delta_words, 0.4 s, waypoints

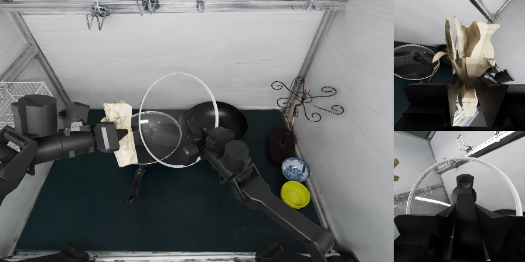R -6 539 456, -60 -1 80, 78 24 58, 26. L -192 440 367, 64 45 62, 75 -54 -39, 19. Camera 890, 0 76 65, 100 0 0

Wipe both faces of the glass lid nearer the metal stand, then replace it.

R left 6 down 5 away 2 tipaway 4 cw 1 tipright 18 close 26 L right 9 down 8 away 20 tipaway 3 cw 3 tipleft 5 close 19
